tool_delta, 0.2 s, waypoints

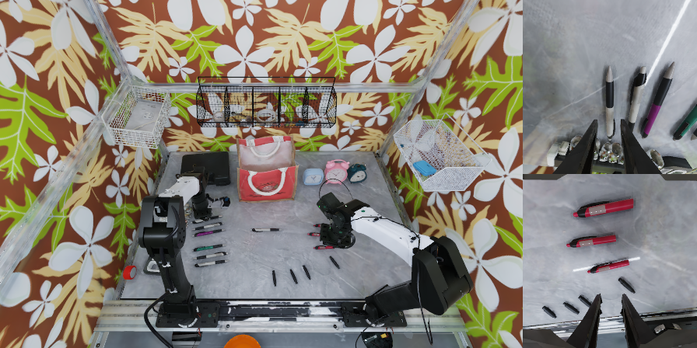R 252 826 322, -2 100 0, 98 1 -22, 28. L -238 867 463, -1 100 -1, 24 -1 -97, 27. Camera 901, 0 78 62, 100 0 0

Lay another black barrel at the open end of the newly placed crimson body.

R432457507498499446502 L500500500500500500501
